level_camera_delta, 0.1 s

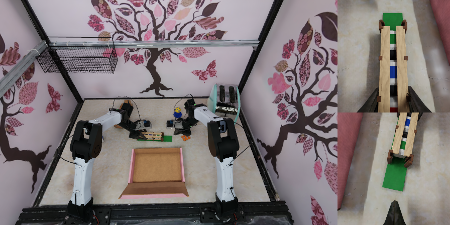R 44 824 549, -56 83 -4, -17 -7 98, 0. L -141 851 554, 66 75 -3, -5 0 -100, 39. Camera 879, 0 76 65, 100 0 0

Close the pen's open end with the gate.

R520489495507491471500 L497501499500499503481
